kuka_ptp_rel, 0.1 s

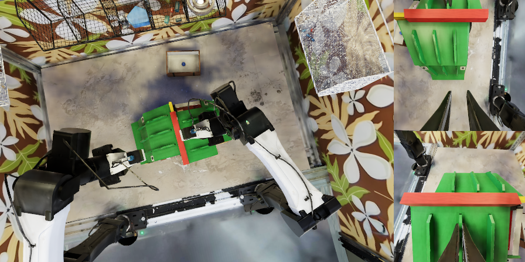R joints 20 94 86 -63 -43 -66, 289 -70 228, -3 72 -70, 100 5 0, 5. L joints -21 91 104 -92 24 64, 252 137 283, 3 -43 -90, -100 -6 -1, 27. Camera 248 -70 867, 8 -2 -100, -21 -98 0

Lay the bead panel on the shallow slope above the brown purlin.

R: PTP_REL {A1 -0.12, A2 0.50, A3 0.66, A4 -0.25, A5 -0.05, A6 -0.16}
R: GRIP(0.0)
L: GRIP(28.1)
